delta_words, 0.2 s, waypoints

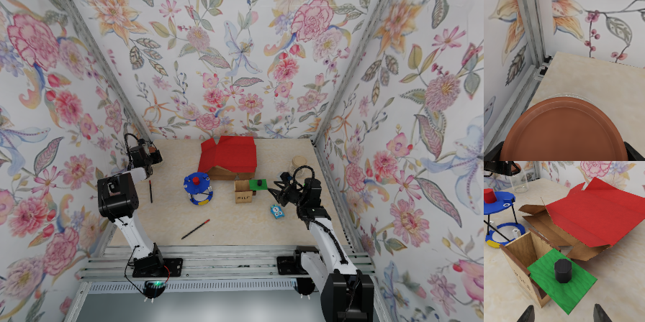R 141 693 407, -70 33 64, 68 1 74, 45. L -527 768 668, -26 44 86, 96 0 29, 84. Camera 881, 0 78 63, 100 0 0

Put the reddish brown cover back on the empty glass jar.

R right 0 tipaway 0 open 1 L right 2 down 8 near 2 tipaway 0 close 4
